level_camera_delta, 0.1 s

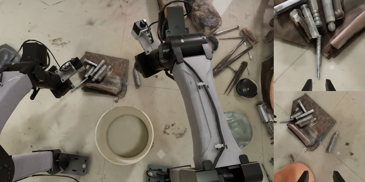R 17 545 236, -42 88 23, 81 25 53, 36. L -260 688 212, 24 95 17, 63 -2 -77, 21. Camera 749, 0 97 26, 100 0 0

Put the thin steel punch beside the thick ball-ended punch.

R500502500500500500499 L502519500498502504499
